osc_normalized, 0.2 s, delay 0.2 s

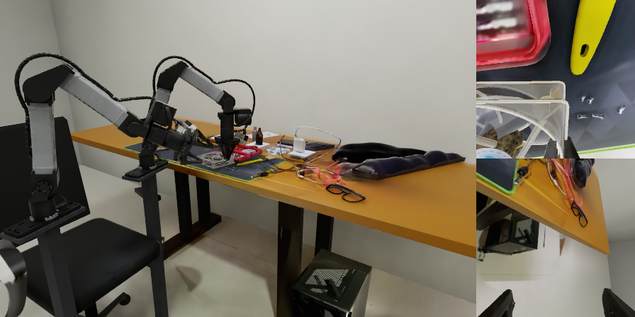R 341 118 166, 67 59 -45, 62 -11 78, 76. L 272 424 49, -1 -1 -100, 92 -40 -1, 8. Camera 855 -764 486, -39 87 -32, 91 41 0

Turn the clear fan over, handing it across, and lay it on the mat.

[-0.148, 0.254, -0.111, -0.012, -0.202, 0.172, -0.64, 0.116, -0.047, 0.114, 0.007, 0.003, -0.013, 1.00]
